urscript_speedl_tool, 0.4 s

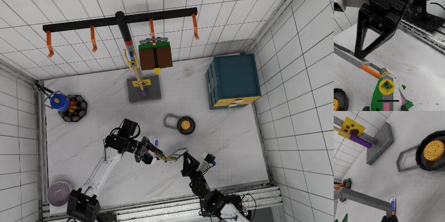R 91 1025 -4, -37 36 86, 65 76 -4, 4. L -35 1002 -5, 86 40 -31, -42 24 -87, 27. Camera 1164, 0 98 19, 100 0 0

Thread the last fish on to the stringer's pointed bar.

speedl(in_tool([0.000, 0.003, 0.000, -0.01, -0.01, -0.01]), a=5) # right
rq_move(255) # right
speedl(in_tool([0.002, -0.012, 0.020, -0.02, 0.01, 0.06]), a=5) # left
rq_move(209) # left
